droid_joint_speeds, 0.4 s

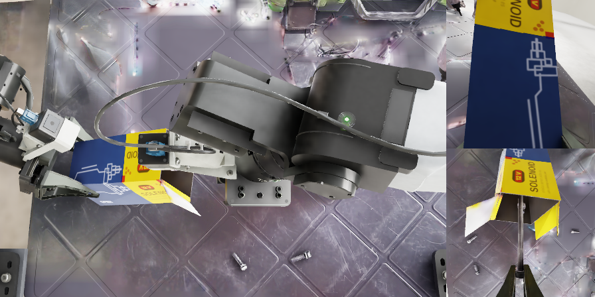R joints 73 101 92 -62 2 -19, 126 -8 176, 13 30 -94, 99 0 13, 10. L joints -18 97 28 -20 73 76, 138 175 56, -30 -91 -30, -95 23 23, 56. Camera 1 -3 710, 25 1 -97, -1 -100 -1

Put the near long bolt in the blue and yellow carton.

[0.04, 0.28, 0.22, 0.03, 0.02, 0.04, 1.00, 0.00, 0.00, 0.00, 0.00, 0.00, 0.00, 0.43]
